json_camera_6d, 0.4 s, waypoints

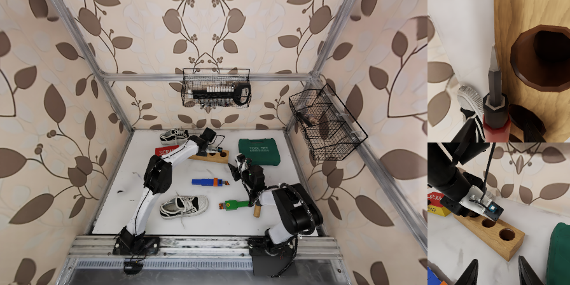R 103 109 910, -51 -51 69, 85 -41 33, 43. L -71 33 1055, -7 7 99, -14 99 -8, 47. Camera 912, -1 -63 -77
{"right": {"position": [0.103, 0.109, 0.910], "rotation": [-0.119, -0.752, -0.648, 0.850, -0.414, 0.325], "gripper": 0.043}, "left": {"position": [-0.071, 0.033, 1.055], "rotation": [0.987, 0.147, 0.063, -0.142, 0.987, -0.079], "gripper": 0.047}}

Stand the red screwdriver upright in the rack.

{"right": {"position": [0.103, 0.109, 0.910], "rotation": [-0.119, -0.752, -0.648, 0.850, -0.414, 0.325], "gripper": 0.043}, "left": {"position": [-0.072, 0.030, 1.068], "rotation": [0.990, 0.133, 0.054, -0.130, 0.990, -0.048], "gripper": 0.048}}
